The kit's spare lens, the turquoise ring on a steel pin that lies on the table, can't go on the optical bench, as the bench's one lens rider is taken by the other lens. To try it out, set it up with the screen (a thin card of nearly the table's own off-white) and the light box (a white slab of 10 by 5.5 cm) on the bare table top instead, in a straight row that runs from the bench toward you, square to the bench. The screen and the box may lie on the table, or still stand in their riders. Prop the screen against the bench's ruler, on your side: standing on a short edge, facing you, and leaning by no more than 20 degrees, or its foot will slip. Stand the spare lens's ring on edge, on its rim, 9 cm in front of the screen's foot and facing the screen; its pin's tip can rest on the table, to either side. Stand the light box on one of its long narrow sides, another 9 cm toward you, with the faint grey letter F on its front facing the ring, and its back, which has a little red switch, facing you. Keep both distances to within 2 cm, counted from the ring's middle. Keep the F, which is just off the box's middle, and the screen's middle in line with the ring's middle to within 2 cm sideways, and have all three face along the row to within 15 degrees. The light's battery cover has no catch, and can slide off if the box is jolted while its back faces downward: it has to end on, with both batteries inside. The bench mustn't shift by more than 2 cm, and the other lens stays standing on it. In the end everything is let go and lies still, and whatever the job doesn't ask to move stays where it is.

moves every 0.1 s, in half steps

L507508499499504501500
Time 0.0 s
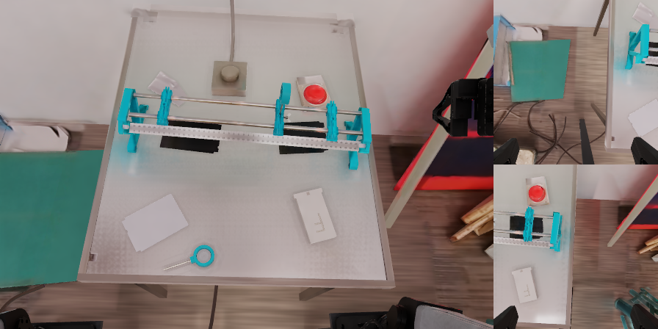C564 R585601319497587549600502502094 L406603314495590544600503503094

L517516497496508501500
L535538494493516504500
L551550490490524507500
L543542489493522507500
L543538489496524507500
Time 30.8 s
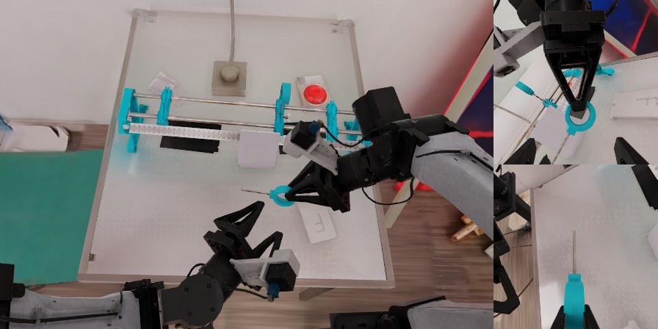C564 R526645306423563491521539590014 L518640294562512578550570449066

R459562529541484485490 L428510472474532536500
R456568535546484484490 L428526469472536543500
R458568540546486484490 L431538464471538545500
R472554541536494488490 L445550467475530541500
R481548541531496489490 L451556467478528538500
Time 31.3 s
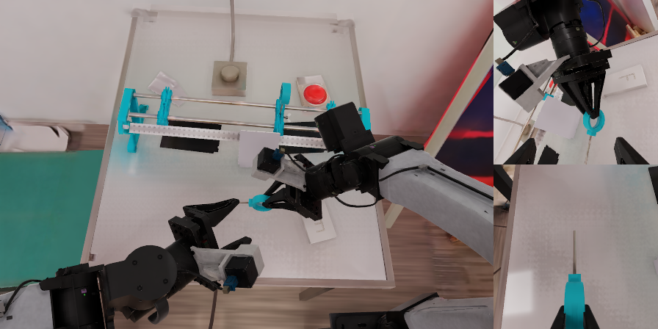C564 R517657307428570496510516598014 L506635291572532562529567432066

R485544537526498492490 L455550468481526535500
R485546528523498492490 L457532472484524529500
R491538522517498492490 L468514478490518521500
R495532521514500495490 L479508481494514514500
R498528521513500496490 L487502487496512510500
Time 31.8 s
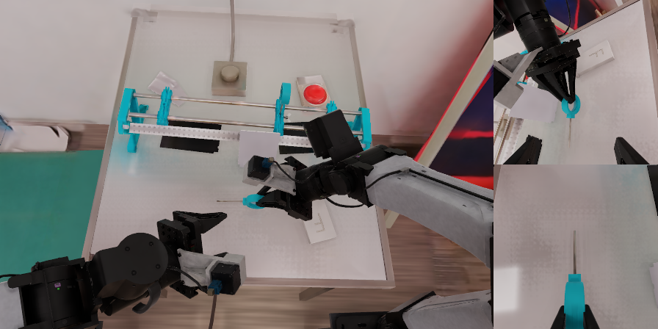C564 R515662310430571500508507599014 L500642287571549550511563423066

R500532517510500496490 L487494493498510507500
R500532514507500496490 L489486497500508503500
R500528514507500496490 L492480497503506500500
R501526513507500496490 L494480497504504499500
R500526511507500496490 L496480499
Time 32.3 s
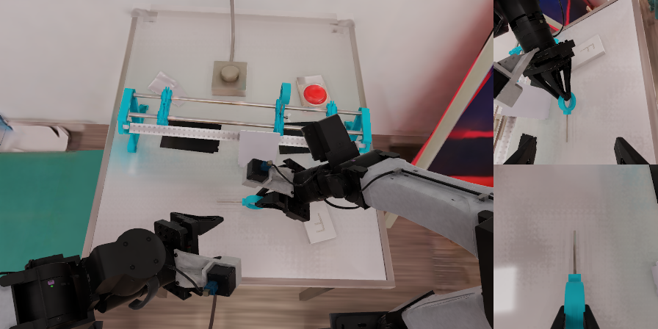C564 R515666310430572501508506599014 L498643286571553547507561421066

R501524510506500494490 L497480500
R501520510504500496490 L499478501504502496500
R501516510504500496490 L499478501504502496500
R503514509504500496490 L500480503
R503514509504500496490 L500488503
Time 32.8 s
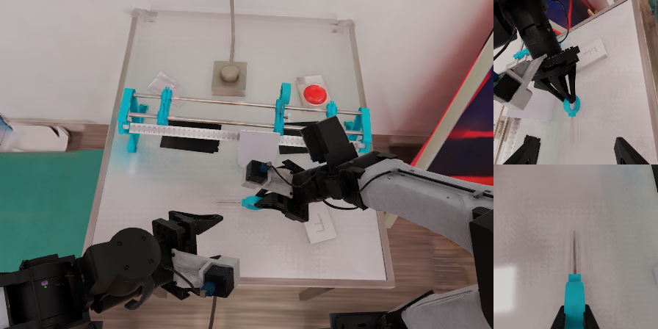C564 R514667310430572501508506600014 L498640286572551547507562422066

R503514509504500496490
R503512509
R503508506
R503502503
R500500500
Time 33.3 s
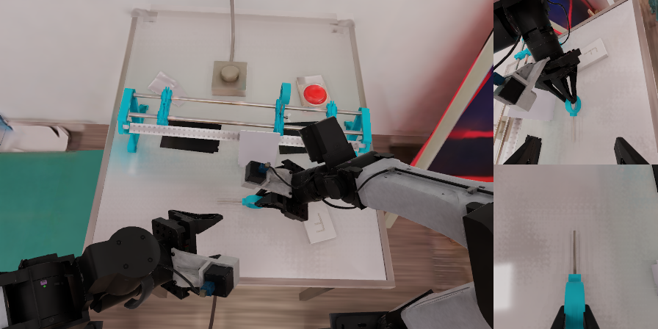C564 R515668311432573503508504600014 L498640286572551547507562422066

hold
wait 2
R499506499
R500514500
R500512500500500500540
R500508500500500500540
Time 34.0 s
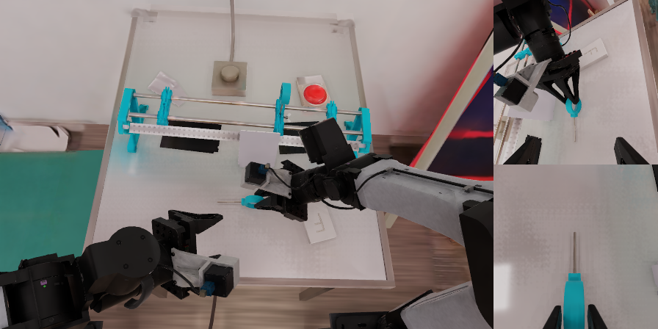C564 R515669312431573503508503600037 L498640286572551547507562422066

R501508496499500499532
R501504499
hold
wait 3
R506494500
R511488500
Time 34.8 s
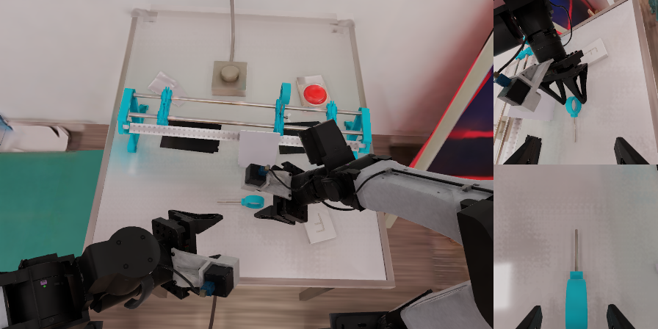C564 R515670311432573503507503600055 L498640286572551547507562422066

R527470499
R541454496
R550440497499508501500
R548436492497512500500
R538450485494524497507
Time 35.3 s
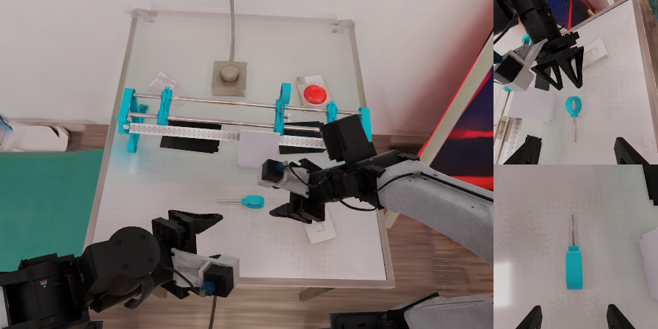C564 R523664311433574506512503599057 L498640286572551547507562422066

R536466479489532494507
R537486478485544490511
R540500475480550486508
R540504478479556484511
R539502479482558484507
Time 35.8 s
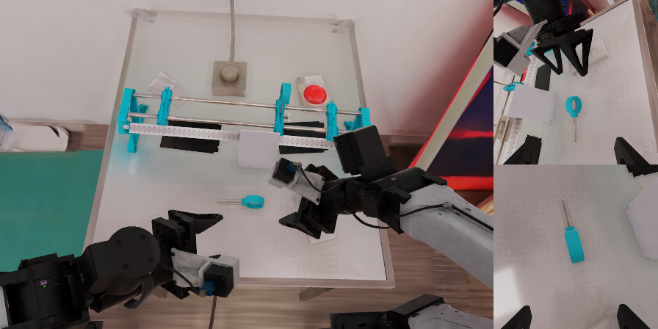C564 R529662307441579517535506593074 L498640286572551547507562422066

R538502482482560484511
R541504482482560484508
R543504484482560484500
R544506482483562483500
R546504481485562484500
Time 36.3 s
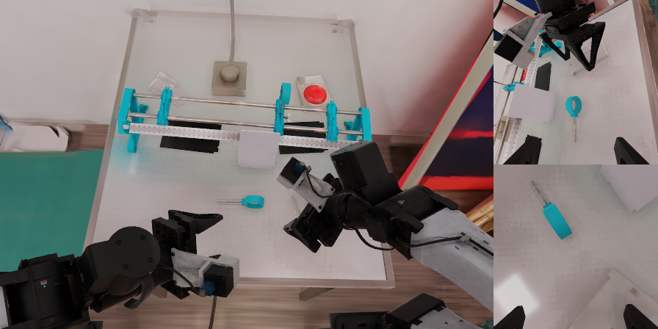C564 R535662303456586526562508578083 L498640286572551547507562422066

R546504481485562484500
R548504481485564484500
R548506481485562484500
R547504482488560484500
R543500487489556486500
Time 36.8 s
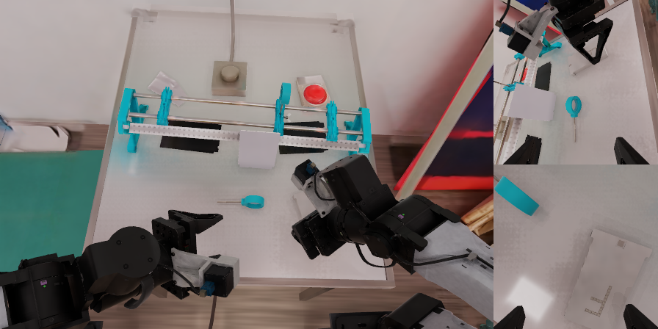C564 R541664298475592529584506554083 L498640286572551547507562422067

R537496489493548487500
R531492492496544490500
R528488495497540491500
R525486498497538491500
R521484502499534493500
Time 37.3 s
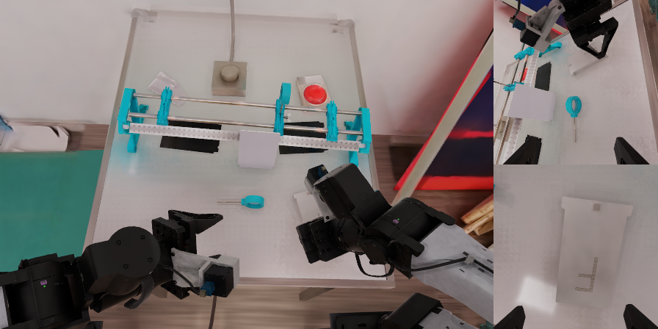C564 R546665295488595527594502535083 L498640286572551547507562422067

R515482504501528496500
R511482506503522497500
R510482507504516499500
R506482509504510499500
R503482511506508500500
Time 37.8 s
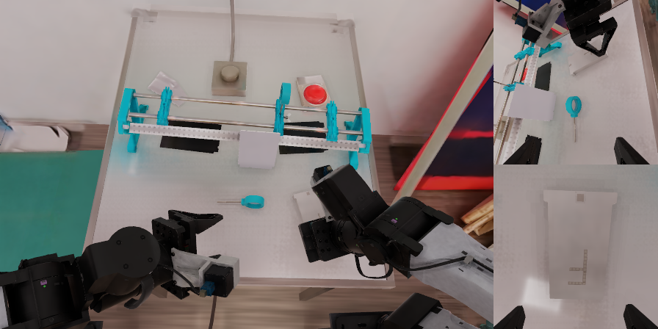C564 R548666294492596526596501527083 L498640286572551547507562422067

R501480510506508500500
R500480511506506500500
R501484510504506501500
R501490507
R503496503
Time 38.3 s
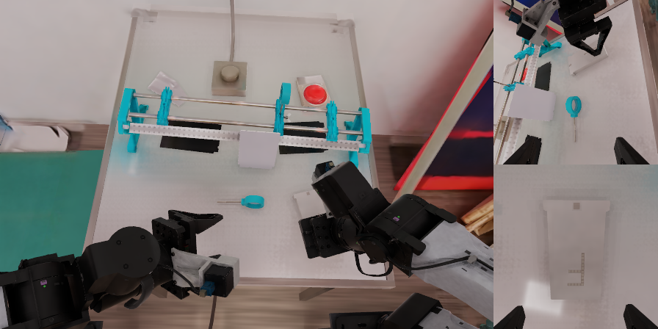C564 R548664295492596528597500525083 L498640286572551547507562422067

hold
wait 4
R499510504507500502500
R500520508514500503500
R498532513514502503500
R500542511511502503500
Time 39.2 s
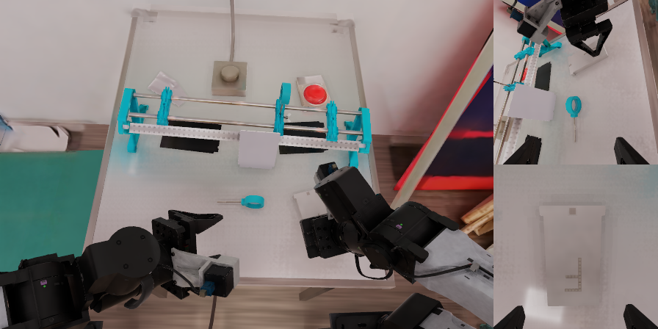C564 R548665296491594533597500524083 L498640286572551547507562422067

R496540515508500503500
R494536514507500502500
R494532511
R496530510
R498530507
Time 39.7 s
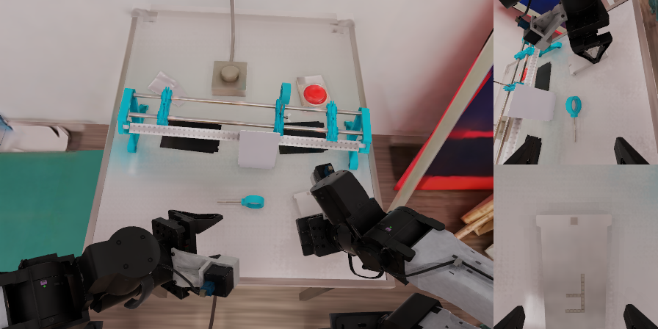C564 R547669299490593537597501523083 L498640286572551547507562422067

R500532506
R503530503
R503524500
R503520497
R504518496
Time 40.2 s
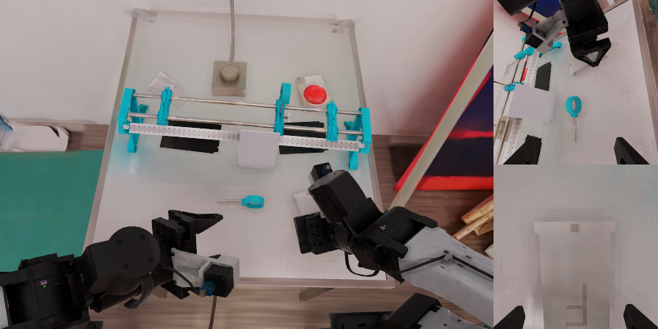C564 R546671300490592538597501523083 L498640286572551547507562422067

R504518493
R506520492
R504516493
R503508497
hold
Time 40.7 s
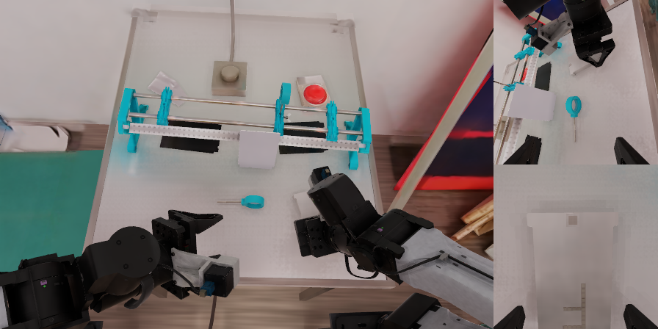C564 R547673299491593537597501524083 L498640286572551547507562422067

hold
hold
hold
hold
R501500499501500501461
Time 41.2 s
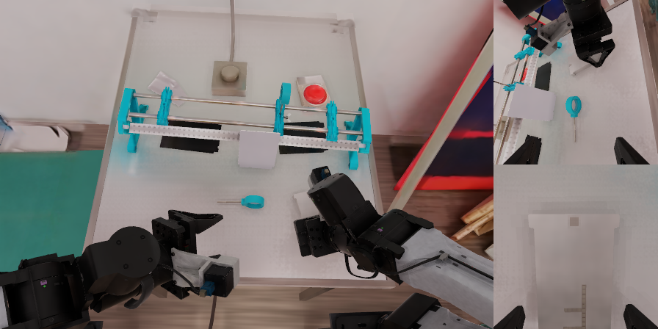C564 R547673299491593537597500524074 L498640286572551547507562422067

R500500500501500501461
R500500500501500501480
R499498501500500500491
R499498501500500500491
R499498501500500500491
R499492501 L496500501500504503495
R499486501 L491500503498506507495
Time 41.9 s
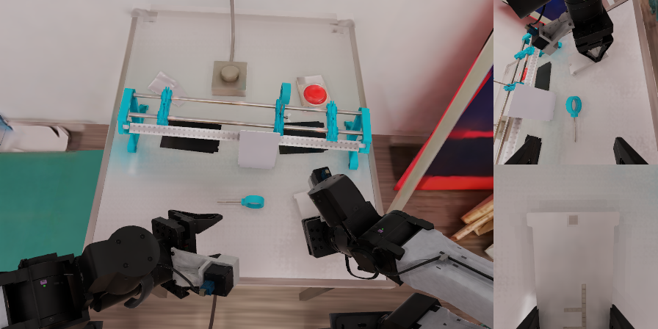C564 R547673299490592537597500524054 L498640286572551547507562422065

R499466501 L480500505496512515490
R497448500 L472498505493520524493
R489428503497498506490 L460494505491526531490
R482420501496496510490 L453500501488534537493
R470430492484490515490 L446512493484540544490
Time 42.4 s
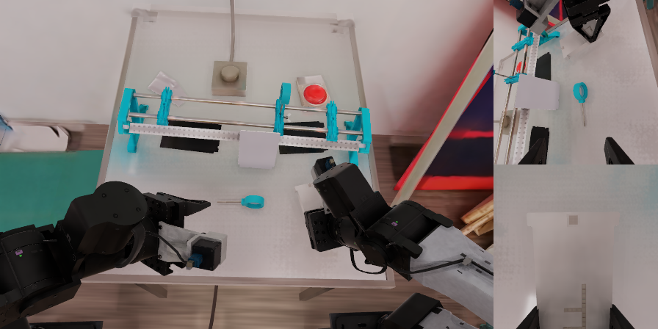C564 R546664300488592537597503524054 L492636293568560541496559419048

R462440484477486519490 L444520488481544546494
R449452477470480526490 L442528481478546549500
R440458472466476531490 L441530476477546551500
R433462471461472535490 L442528472477544548500
R427460471461470538490 L445526472477542542500
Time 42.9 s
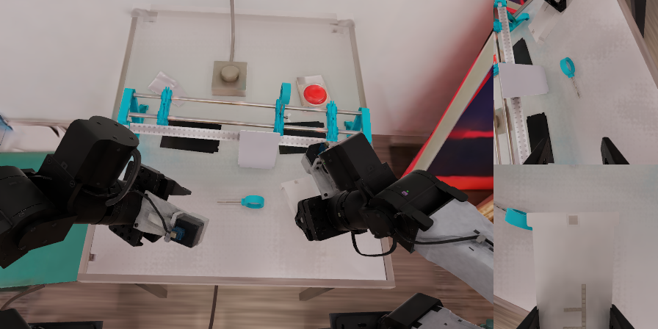C564 R538656298472594520593521531054 L482636297557578524468548418044

R421460470463470539490 L454524470478534535500
R417460469463470542490 L462522467481528527500
R416462468464470543490 L475518466484522518500
R414464469463472545490 L484516469486516511500
R414464469463472545490 L489512474489512508500
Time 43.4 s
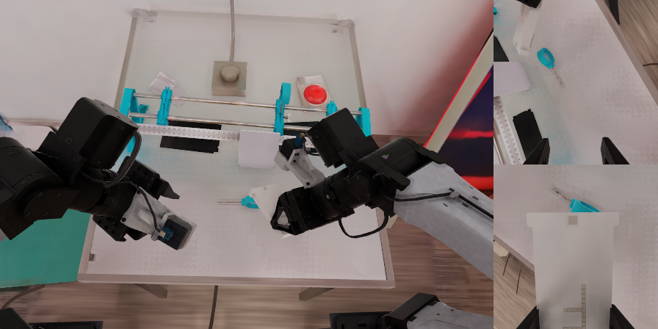C564 R525652295452587494581547537054 L477637295549586515455540420044

R413462470461472546490 L495510477489510505500
R413462470462472547490 L496508482490508504500
R413460467462472547490 L497508483490508504500
R413464467462472547490 L497508486491506503500
R411466466462472547490 L497504489494504503500
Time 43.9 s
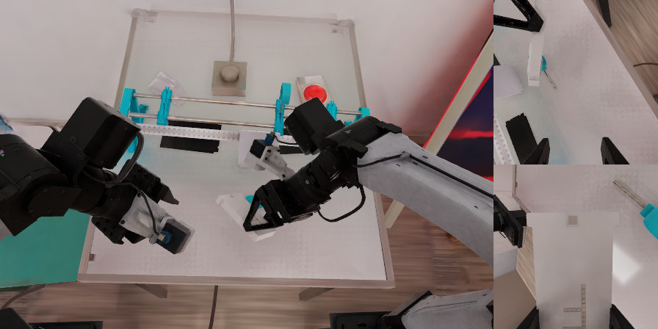C564 R512651292437572470563570533054 L477638293548587510451536420044

R434470472471478539490 L499502493
R440472475474482536490
R442470481477484536490
R439472483477482536490
R451474486480486531490
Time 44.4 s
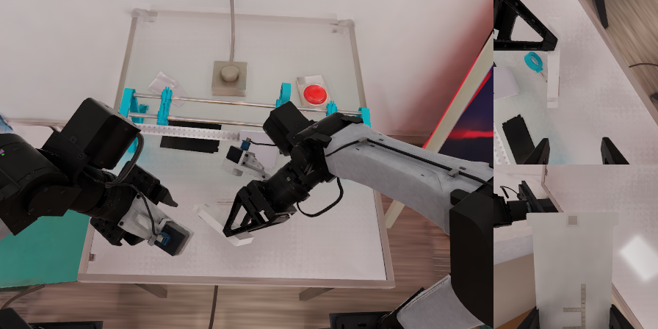C564 R503652290432557455550582528054 L477638293548587508451535420044

R458474485483488528490
R463472485484490527490
R462474487484490524490
R463476488484490524490
R466476488484490521490
